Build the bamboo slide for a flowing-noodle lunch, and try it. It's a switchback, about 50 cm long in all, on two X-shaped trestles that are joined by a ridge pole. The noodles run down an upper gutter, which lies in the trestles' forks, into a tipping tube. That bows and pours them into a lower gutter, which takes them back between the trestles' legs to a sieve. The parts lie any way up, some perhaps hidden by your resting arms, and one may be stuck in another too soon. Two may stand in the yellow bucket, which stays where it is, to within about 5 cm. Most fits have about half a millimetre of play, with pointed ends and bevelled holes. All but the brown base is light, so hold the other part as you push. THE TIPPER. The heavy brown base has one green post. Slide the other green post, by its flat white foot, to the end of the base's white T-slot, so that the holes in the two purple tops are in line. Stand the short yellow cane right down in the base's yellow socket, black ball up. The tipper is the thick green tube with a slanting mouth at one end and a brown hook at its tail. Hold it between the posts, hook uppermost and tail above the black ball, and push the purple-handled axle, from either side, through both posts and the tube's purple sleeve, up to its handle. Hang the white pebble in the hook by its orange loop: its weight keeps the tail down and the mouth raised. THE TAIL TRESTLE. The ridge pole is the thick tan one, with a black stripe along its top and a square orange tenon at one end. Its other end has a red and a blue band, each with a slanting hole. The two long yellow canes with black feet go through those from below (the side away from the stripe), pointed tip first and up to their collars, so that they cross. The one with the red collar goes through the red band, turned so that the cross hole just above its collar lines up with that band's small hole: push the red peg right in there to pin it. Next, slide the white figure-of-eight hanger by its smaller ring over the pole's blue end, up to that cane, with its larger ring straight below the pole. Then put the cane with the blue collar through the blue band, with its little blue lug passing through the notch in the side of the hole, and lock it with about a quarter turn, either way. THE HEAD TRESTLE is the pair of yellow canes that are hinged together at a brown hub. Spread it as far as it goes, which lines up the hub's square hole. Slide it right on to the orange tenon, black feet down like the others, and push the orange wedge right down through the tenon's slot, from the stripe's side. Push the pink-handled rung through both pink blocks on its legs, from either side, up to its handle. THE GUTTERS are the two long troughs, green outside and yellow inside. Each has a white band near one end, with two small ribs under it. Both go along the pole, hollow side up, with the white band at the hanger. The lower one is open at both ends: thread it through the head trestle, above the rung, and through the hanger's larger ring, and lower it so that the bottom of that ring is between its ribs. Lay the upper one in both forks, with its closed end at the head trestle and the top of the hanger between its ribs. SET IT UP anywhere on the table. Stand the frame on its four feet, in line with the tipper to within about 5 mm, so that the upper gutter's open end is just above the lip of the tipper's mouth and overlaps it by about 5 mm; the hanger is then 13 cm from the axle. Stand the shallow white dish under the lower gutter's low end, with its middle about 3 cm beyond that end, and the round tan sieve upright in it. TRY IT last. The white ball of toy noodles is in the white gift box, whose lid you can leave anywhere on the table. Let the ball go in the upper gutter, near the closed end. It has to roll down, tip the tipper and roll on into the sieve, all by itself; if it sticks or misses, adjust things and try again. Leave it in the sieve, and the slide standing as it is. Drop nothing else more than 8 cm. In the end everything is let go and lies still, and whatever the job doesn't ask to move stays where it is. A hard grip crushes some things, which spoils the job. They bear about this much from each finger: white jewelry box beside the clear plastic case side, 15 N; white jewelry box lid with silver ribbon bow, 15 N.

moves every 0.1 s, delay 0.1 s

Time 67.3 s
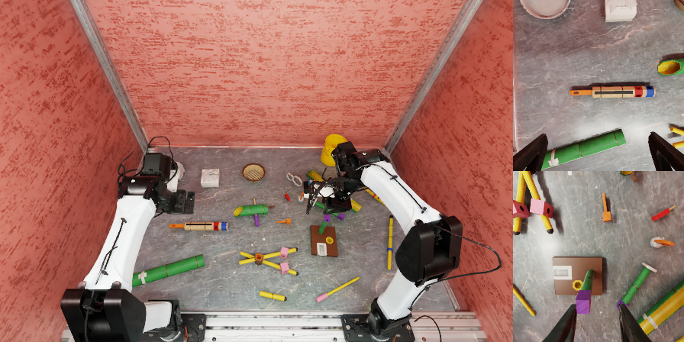C551 R559681362474596505511497599037 L437673355497592539600503501095

R531493505508512507500
R526510513506513509500
R523523520505514511500
R512522518503510510500
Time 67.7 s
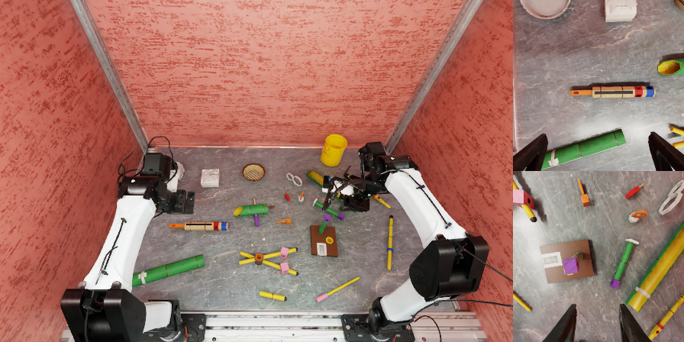C551 R571678363472594518526489596037 L437673355497592539600503501095

R511523520504510510500
R511523523506511511500
R510525519504511511500
R512530520503512511500
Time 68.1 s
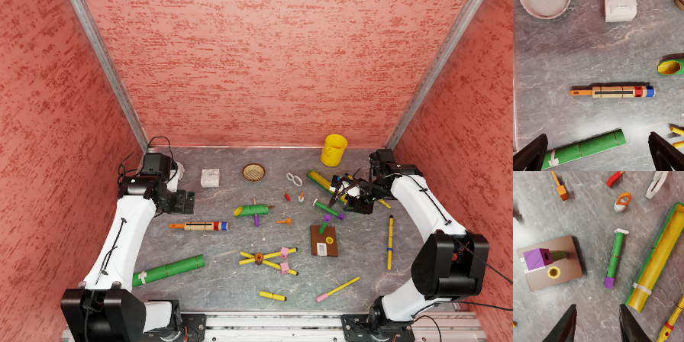C551 R579687367468591525540489591037 L437673355497592539600503501095

R507532522502510512500
R506535520501509511500
R502536517499508510500
R499532513499506509500
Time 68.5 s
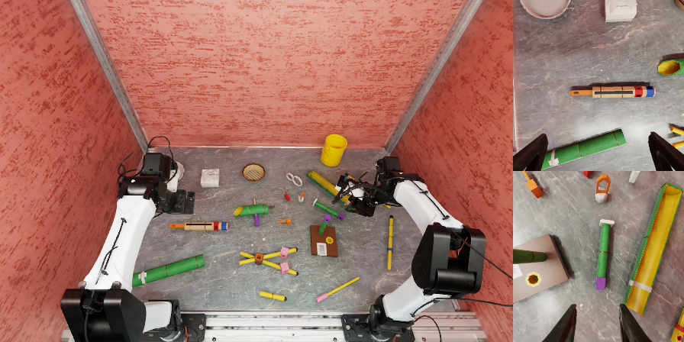C551 R583694371465589530549490587037 L437673355497592539600503501095

R496527511499505509500
R496525509499504508500
R496523506498503507500
R496521504498503507500
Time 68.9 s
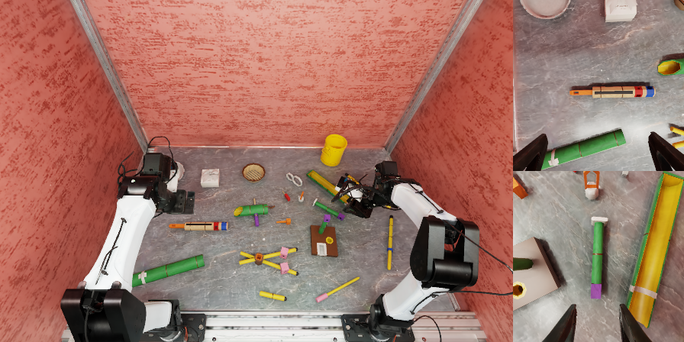C551 R583699374463587532553492584037 L437673355497592539600503501095

R497520503497503506500
R497521502497503506500
R497521502497502506500
R496521501496502506500
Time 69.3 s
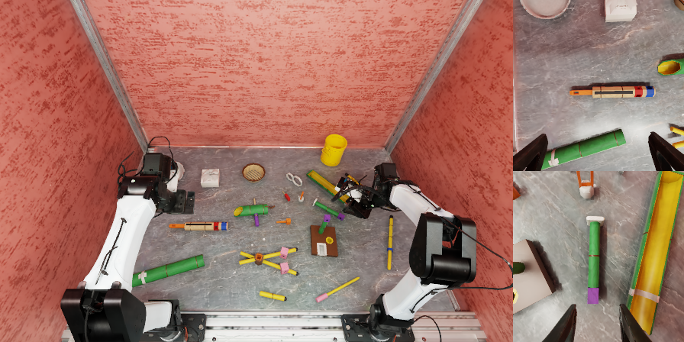C551 R584703375461586533555493583037 L437673355497592539600503501095

R496518500497502506500
R496515499497501505500
R495513498497501505500
R496512499497501504500
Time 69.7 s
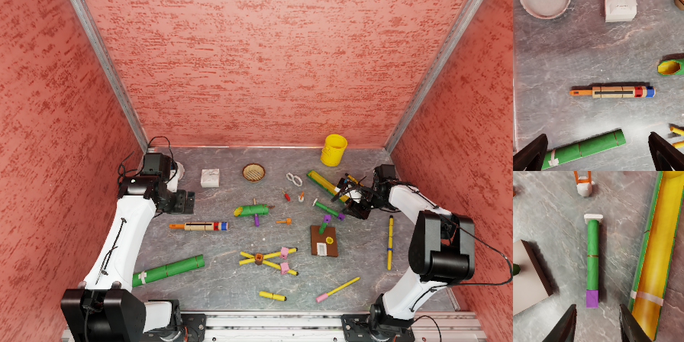C551 R584704375461586533556494583037 L437673355497592539600503501095

R496512499497501504500
R496512499497501504500
R496511498497501504500
R497507498498500503500
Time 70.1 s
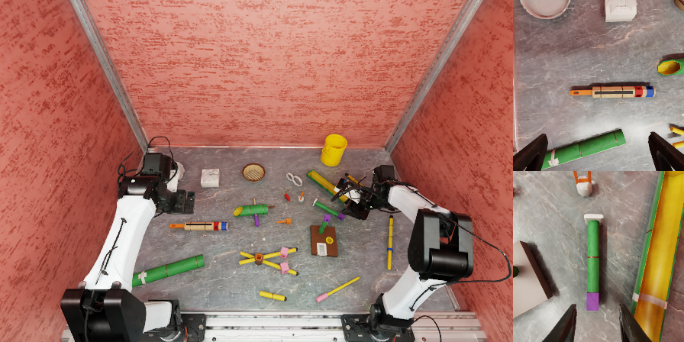C551 R583706375459586532556496583037 L437673355497592539600503501095

R499502499
hold
hold
hold
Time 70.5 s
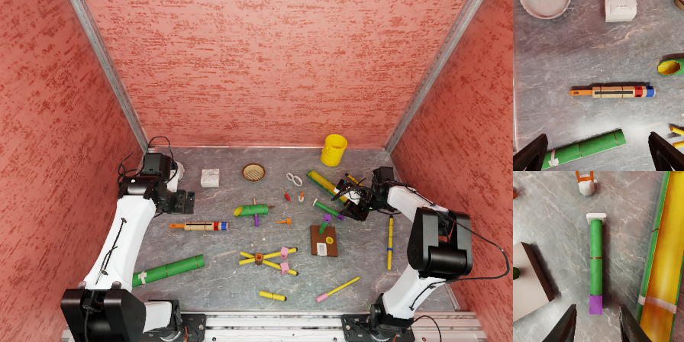C551 R583707375457585531557498582037 L437673355497592539600503501095

hold
R494510502
R490517505
R487522506
R489517505
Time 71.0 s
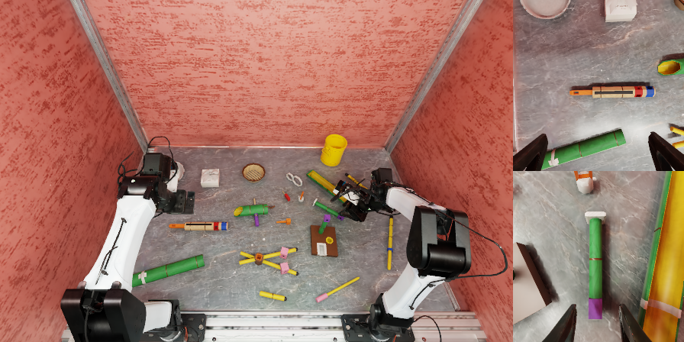C551 R581711375457585530557500582037 L437673355497592539600503501095

R492512507
R495509508
R495511507
R494512505
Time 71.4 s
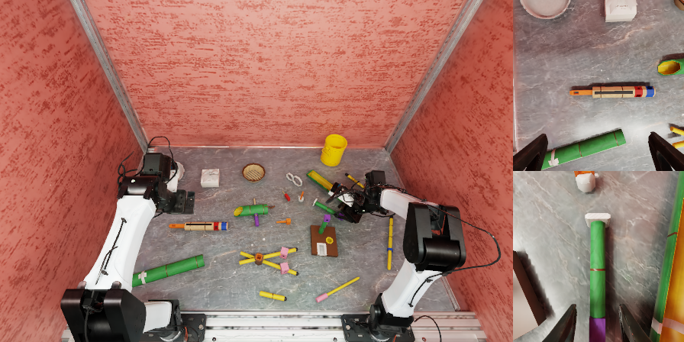C551 R579714377456585531557500582037 L437673355497592539600503501095

R495511504
R496509505
R496509504
R497509503
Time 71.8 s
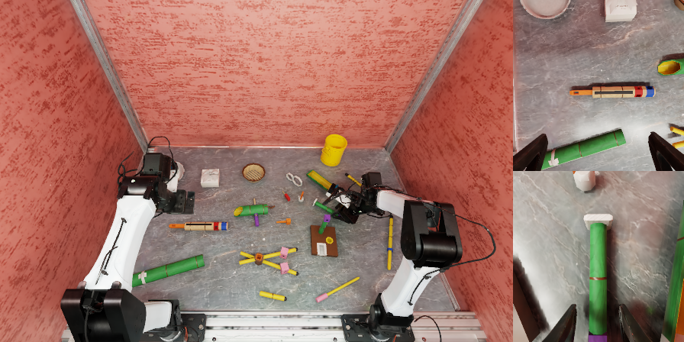C551 R578717378456584531557500583037 L437673355497592539600503501095

R498508502
R499505502
R500503502501501497484
R500503501501500497484
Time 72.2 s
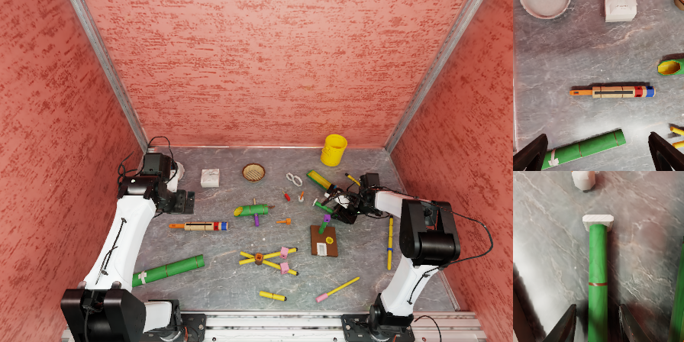C551 R577719378456584531557500582033 L437673355497592539600503501095

R500503501500500497492
R500502501
hold
hold
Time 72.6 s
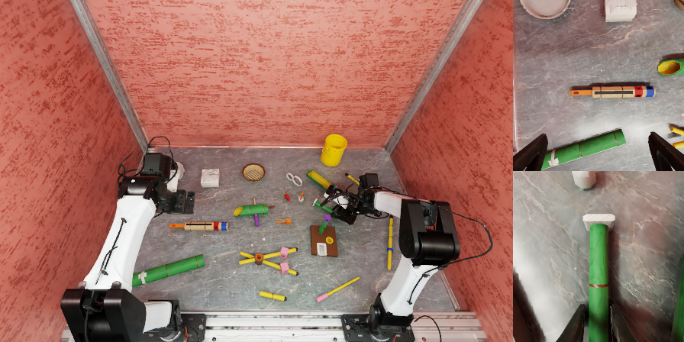C551 R577719378457585531556499583022 L437673355497592539600503501095

R502500501500501499493
R501500501501500500493
hold
hold
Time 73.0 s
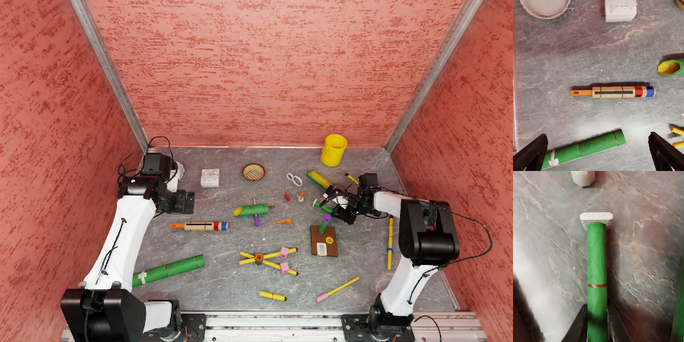C551 R577719378458585531557498582016 L437673355497592539600503501095

hold
hold
R500500499500500500484
R500500499500500500484
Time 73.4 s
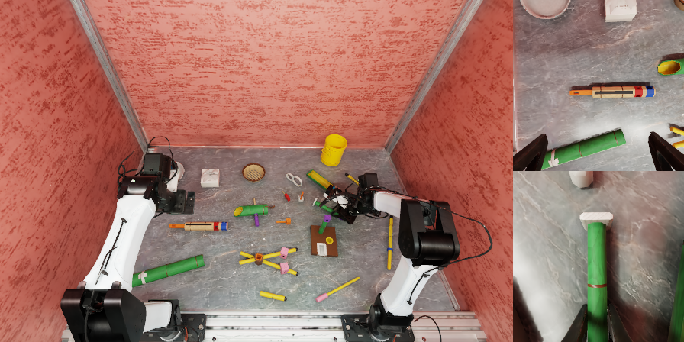C551 R577719379458585532557498582016 L437673355497592539600503501095

R500500499500500500486
R500500499500500500486
R500500499500500500486
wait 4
R500487500
R500475500499501501490
R499459501498502502490
R498445503498504503490
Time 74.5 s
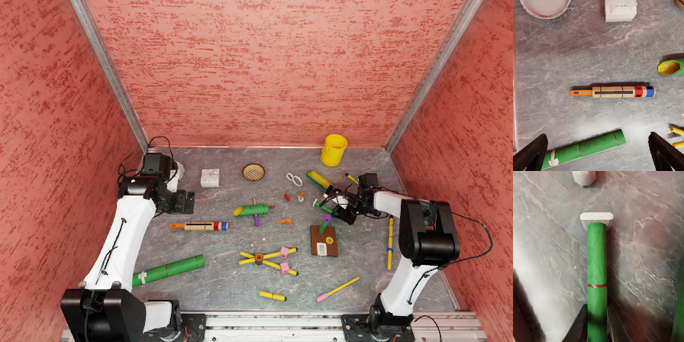C551 R577719378458586530557499582015 L437673355497592539600503501095

R498428505497508505490
R498420501494511508490
R495418492490513510490
R494419484488514511490
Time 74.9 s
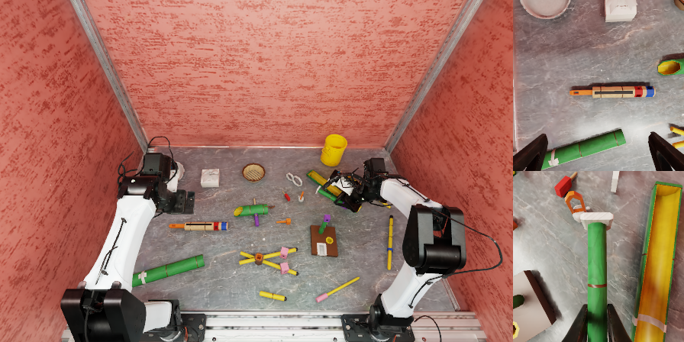C551 R577700382458585532562501578015 L437673355497592539600503501095

R492423474486514512490
R492425468485514513490
R491433463484515513490
R491439461484516513490
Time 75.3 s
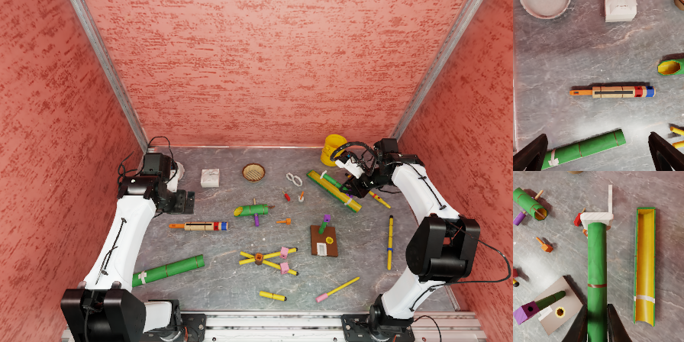C551 R575678379455584530571514569015 L437673355497592539600503501095

R490452460483517514490
R490460462483517515490
R490470465483518516490
R490476469483519516490
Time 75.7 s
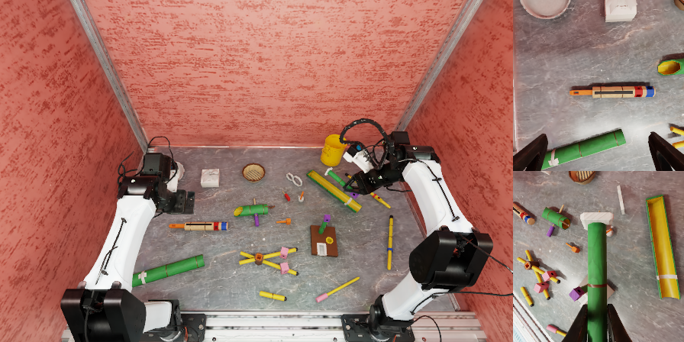C551 R573666368449583524579533551015 L437673355497592539600503501095

R489479472484520516490
R489482473483520517490
R489485474482520517490
R489485476482520516490
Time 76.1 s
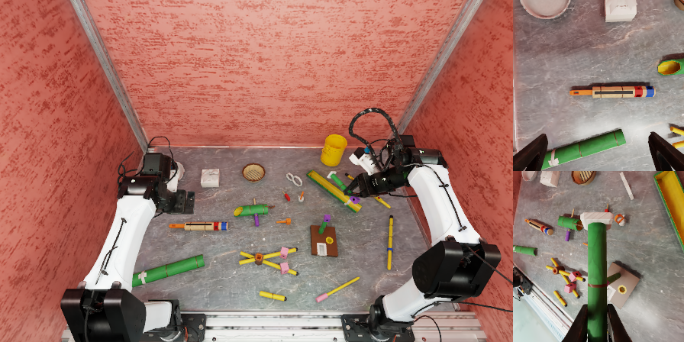C551 R571663362444580522582548532015 L437673355497592539600503501095

R489485476482519516490
R489484475482519516490
R490484475482519516490
R490485476482519516490
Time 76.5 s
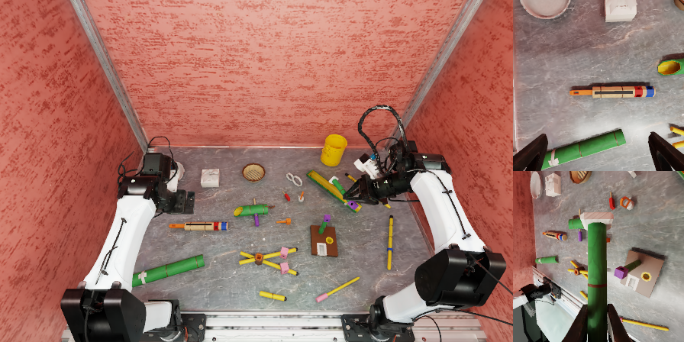C551 R568662356438576519579562507015 L437673355497592539600503501095

R490485477482519516490
R490485477481518516490
R489485478481518515490
R490485478481518515490
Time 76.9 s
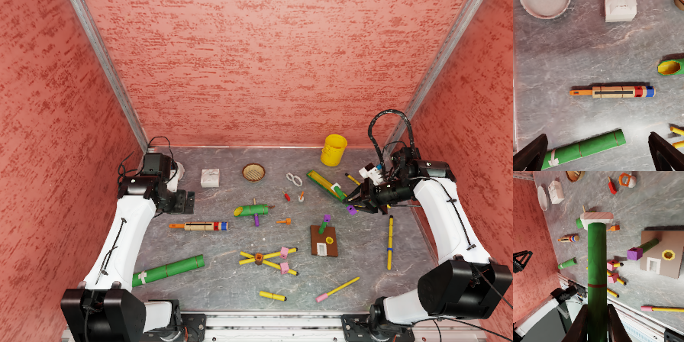C551 R566661350433572518569570481016 L437673355497592539600503501095

R489486477480517515490
R490485477480517515490
R490485478480517515490
R491486479479517515490
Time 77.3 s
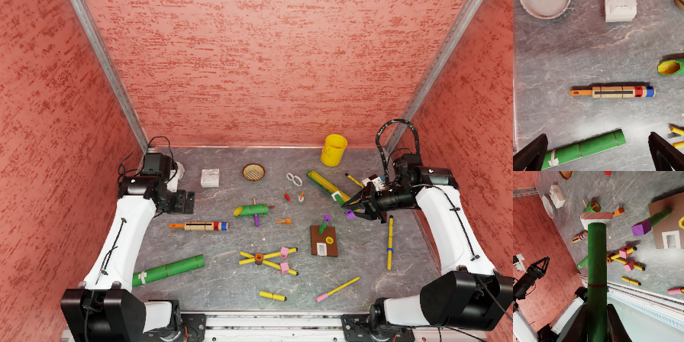C551 R563659344427567516554570454016 L437673355497592539600503501095

R491486479479516515490
R491487479479516515490
R490487479478516515490
R490487479478516515490
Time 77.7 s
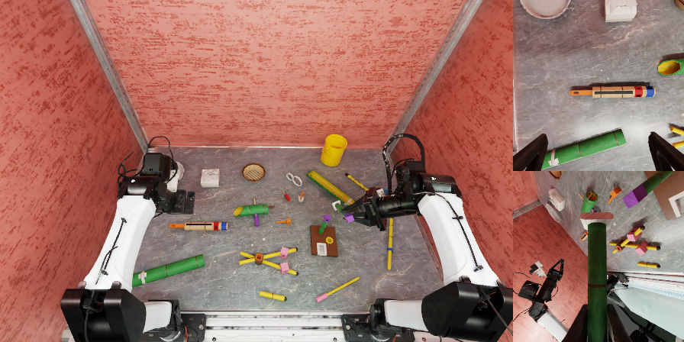C551 R561658339423562515539565435015 L437673355497592539600503501095

R491491482478515515490
R492496484477515514490
R493507488477513513490
R493515492478512511490
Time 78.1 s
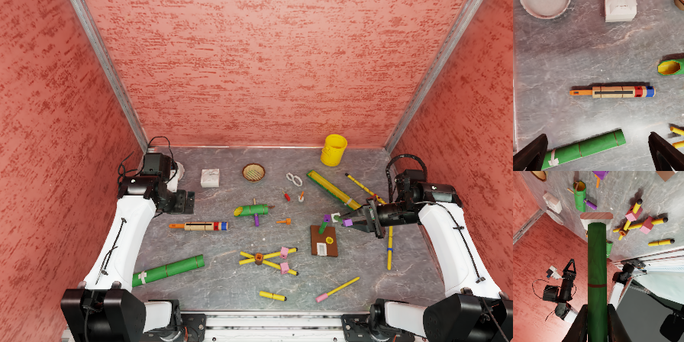C551 R558659334418556514522552417015 L437673355497592539600503501095

R494524497481511509490
R495530500483510507490
R496523502489508506490
R496524501490507505490
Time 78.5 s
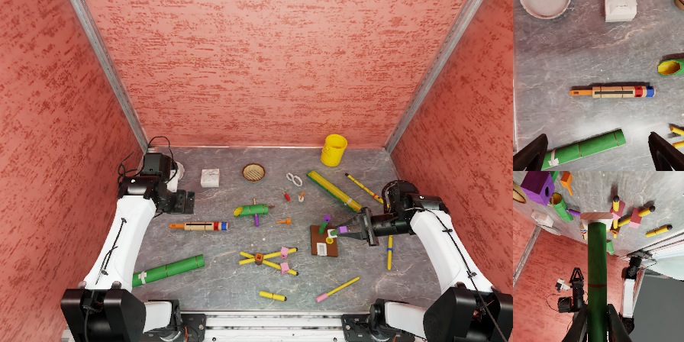C551 R557670332416554510509532405016 L437673355497592539600503501095

R495526500491506505490
R495529498490505504490
R495531497489506504490
R495531497490506504490
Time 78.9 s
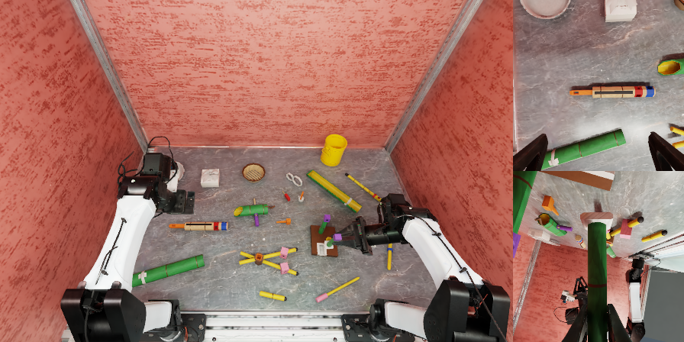C551 R557681330416553509502520402016 L437673355497592539600503501095

R496525497491505504490
R496518498493504503490
R496513499495503503490
R495512496495503503490
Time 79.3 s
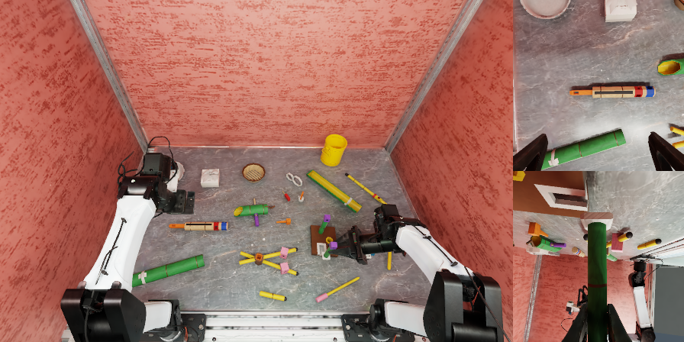C551 R556691328415553508497510401016 L437673355497592539600503501095

R496512495494503503490
R496507496495502503490
R497505499496502503490
R496504499496502503490
